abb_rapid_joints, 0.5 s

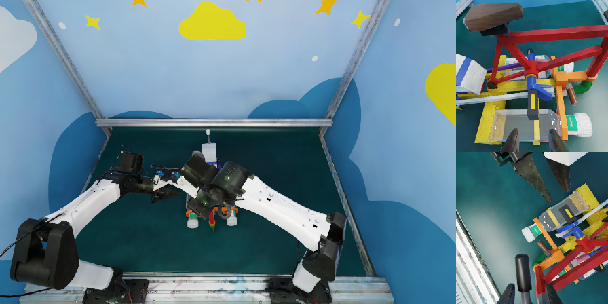R joints 60 95 101 -70 0 -2, 202 26 242, 21 38 -90, 87 -49 0, 27. L joints -10 85 56 -31 57 64, 295 112 165, 13 -86 -49, -99 -8 -13, 27. Camera -99 -61 871, 63 -1 -78, -1 -100 0
T_ROB_R: MoveAbsJ [60.3,94.6,101.4,-70.1,-0.2,-1.8], vmax, fine, tool0;
T_ROB_R: g_MoveTo 26.8;
T_ROB_L: MoveAbsJ [-9.9,84.8,55.9,-31.2,56.9,63.9], vmax, fine, tool0;
T_ROB_L: g_MoveTo 26.7;

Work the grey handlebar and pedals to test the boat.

T_ROB_R: MoveAbsJ [60.9,92.6,105.4,-71.8,0.1,-1.5], vmax, fine, tool0;
T_ROB_R: g_MoveTo 27.3;
T_ROB_L: g_MoveTo 26.8;
